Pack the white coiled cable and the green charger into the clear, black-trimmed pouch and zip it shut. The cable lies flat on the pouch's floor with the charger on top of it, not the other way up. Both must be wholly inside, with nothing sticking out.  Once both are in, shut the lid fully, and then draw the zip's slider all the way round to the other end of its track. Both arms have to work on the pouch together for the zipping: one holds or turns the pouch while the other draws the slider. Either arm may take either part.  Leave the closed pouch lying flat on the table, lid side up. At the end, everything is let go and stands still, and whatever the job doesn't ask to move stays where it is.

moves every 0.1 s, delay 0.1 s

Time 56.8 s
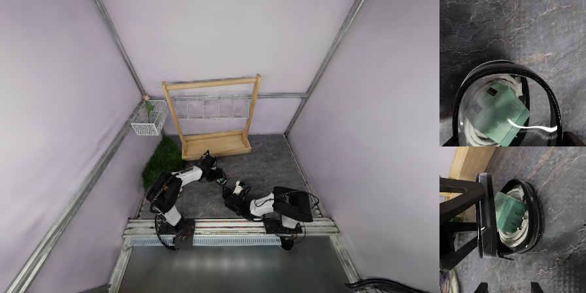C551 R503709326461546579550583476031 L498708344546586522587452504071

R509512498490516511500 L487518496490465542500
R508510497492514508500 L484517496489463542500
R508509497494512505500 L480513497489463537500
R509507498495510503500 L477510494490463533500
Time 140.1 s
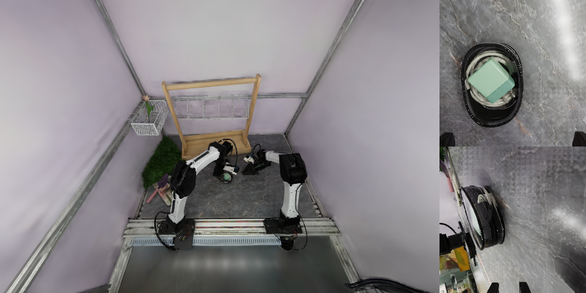C551 R536711354416551481551586506015 L501695346514598488467493406088

R503489500 L504476501505500494500
R502493499 L504476501505500494500
R500498498 L504476501505500494500
R500500497 L504476501505500494500
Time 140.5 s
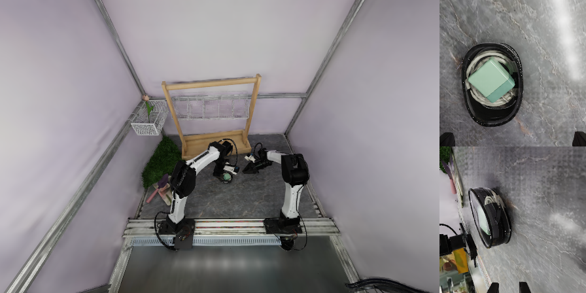C551 R537708354416551484551586508015 L501695346515598488467494406088

R500501498 L504478501504500495500
R500501498 L503485501503500496500
R500500498 L503494500
R499500498 L502499499
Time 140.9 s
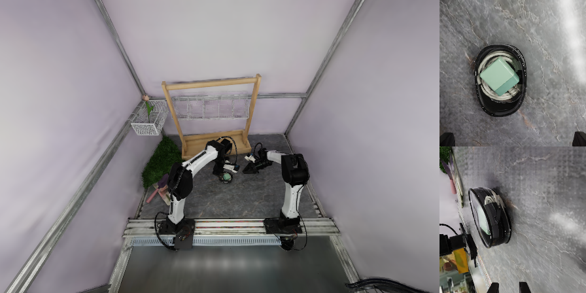C551 R537708354416551484551586508015 L502689347518598493467499406088

R500501498 L502500499
R500501498 L502500499
R500501498 L502500499
R500500498 L502500499
R500500498
R499501498
R499501498
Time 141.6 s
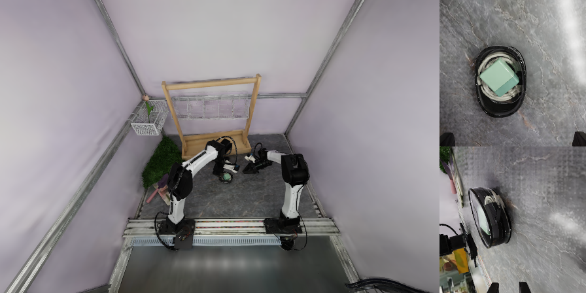C551 R537708354416551484551586508015 L502689346519598492467499406088

R500500498
R500500498
R500501498
R499500498
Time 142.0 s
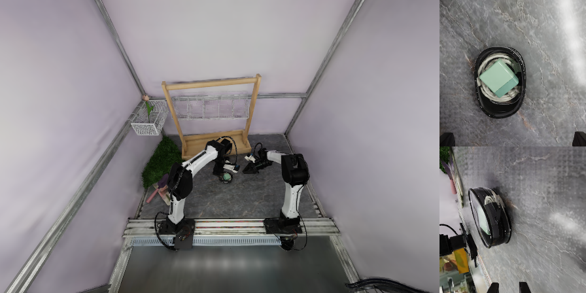C551 R537708354416551484551586507015 L502689346519598492467499406088

R500501498
R500500498
R500501498
R500500498
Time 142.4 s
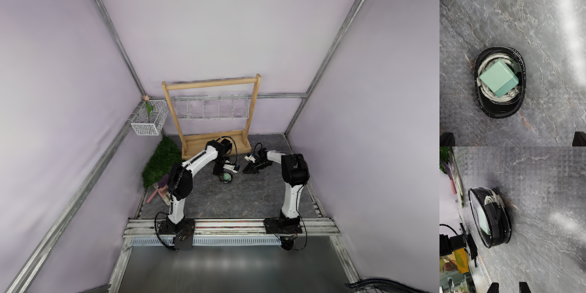C551 R537708354416551484551586507015 L502689346519598492467499406088

R499500498
R499501498
R500501498
R500500498
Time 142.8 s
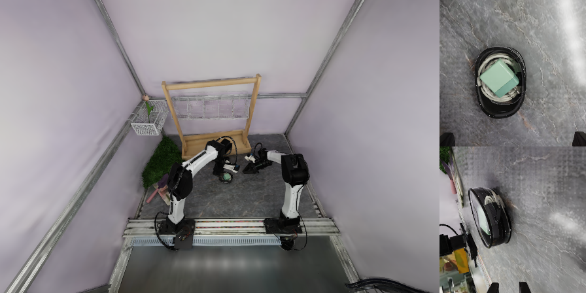C551 R537708354416551484551586507015 L502689346519598492467499406088

R499500498
R499500498
done
